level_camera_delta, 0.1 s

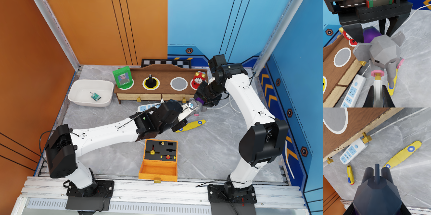R 154 698 479, -36 92 16, 79 39 -47, 47. L 80 684 411, 55 55 63, 52 36 -77, 12. Camera 905, -1 84 54, 100 2 0

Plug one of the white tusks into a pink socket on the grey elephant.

R491497493497498504454 L510497507500500498488
